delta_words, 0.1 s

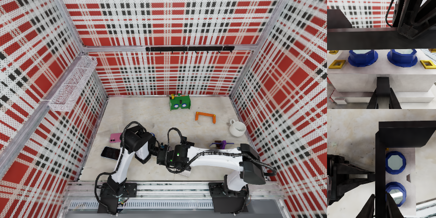R 93 757 263, 15 89 42, 96 -3 -27, 14. L 74 843 295, 96 10 -26, -27 0 -96, 16. Camera 885, 0 77 63, 100 0 0

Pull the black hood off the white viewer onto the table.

R left 1 up 8 tipleft 1 close 14 L right 0 tipaway 0 close 16
